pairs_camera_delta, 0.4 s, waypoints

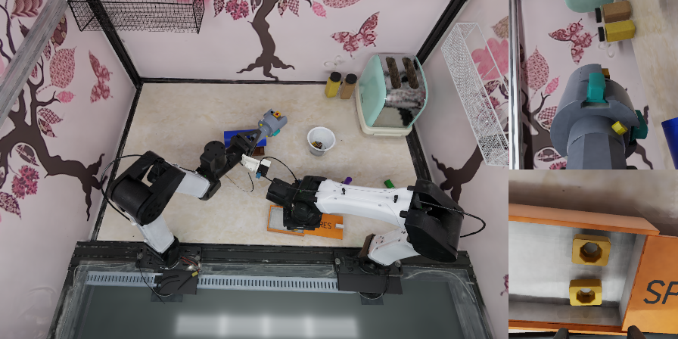R 137 171 829, 4 47 88, 100 2 -6, 35. L 7 -107 862, 69 -61 39, -14 41 90, 34. Camera 875, -2 -46 -89

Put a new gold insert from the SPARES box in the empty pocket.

R: position x=-4 y=+14 z=+34 rotation rx=+0.3 ry=-0.9 rz=+0.5 grip=-1 | L: position x=+0 y=+0 z=-1 rotation rx=+0.0 ry=+0.0 rz=+0.0 grip=-34
